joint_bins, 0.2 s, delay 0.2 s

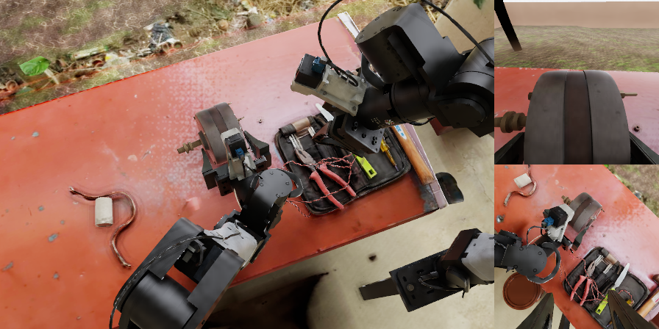R joints 31 80 91 -68 -9 -17, 270 -115 281, 37 41 -83, 77 -64 3, 55. L joints -55 124 53 49 -58 -18, 377 15 69, 98 8 -19, 8 -100 0, 91. Camera 48 89 826, 34 -12 -93, -34 -94 0

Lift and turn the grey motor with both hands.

128 128 129 127 128 128 153 128 128 128 128 128 128 254
